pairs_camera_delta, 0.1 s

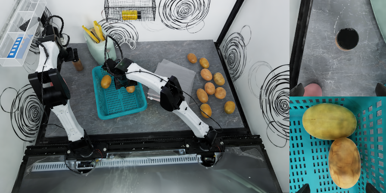R -105 -73 978, 1 15 99, 98 -19 2, 75. L -437 -208 958, -11 10 99, 97 -22 13, 91. Camera 901, 1 -49 -87

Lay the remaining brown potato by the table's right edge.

R: position x=-2 y=+2 z=+25 rotation rx=-0.5 ry=-0.6 rz=-0.9 grip=+1 | L: position x=+0 y=+0 z=+0 rotation rx=+0.0 ry=+0.1 rz=+0.0
